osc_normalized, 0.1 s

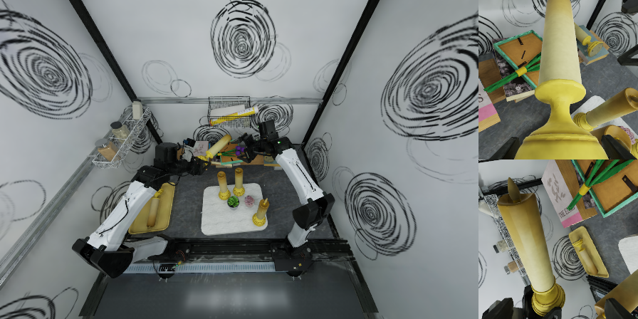R 374 -32 365, 32 81 -49, -41 -35 -84, 78. L 318 125 344, 62 -59 -51, -54 -80 26, 70. Camera -110 -40 885, 63 -1 -78, -1 -100 0

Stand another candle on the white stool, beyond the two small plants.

[0.006, 0.011, -0.008, 0.000, 0.002, 0.005, -0.75, 0.001, 0.003, 0.000, 0.000, 0.000, 0.000, -0.17]
